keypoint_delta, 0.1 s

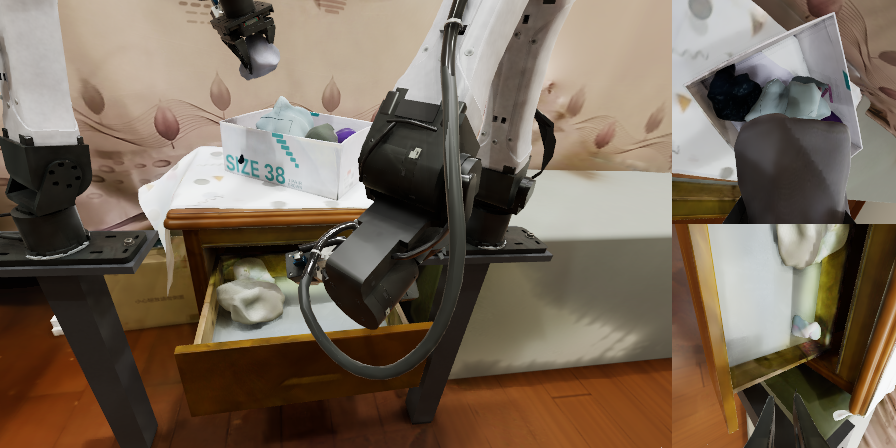R 57 284 358, -17 80 57, -17 -59 79, 12. L -152 39 714, 24 91 35, 72 -41 57, 42. Camera 523, 3 49 87, 100 -6 0

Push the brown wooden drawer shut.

R491529480499489517503492508 L502505538495496508516497501
